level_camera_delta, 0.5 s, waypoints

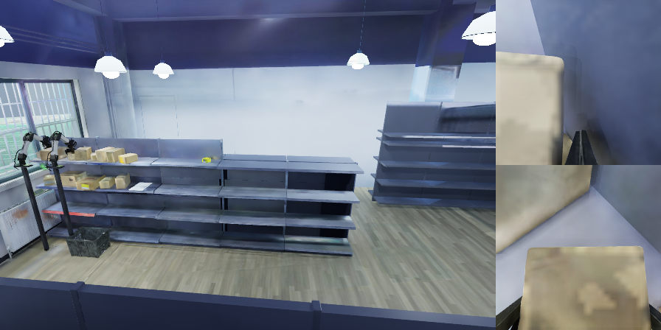R -2611 998 3670, -42 80 43, 73 1 69, 94. L -3002 981 3833, -2 81 59, 23 -57 79, 0. Camera 1066, 0 30 95, 100 0 0

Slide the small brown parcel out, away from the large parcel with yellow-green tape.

R501498503501502500501 L483505464500501500501
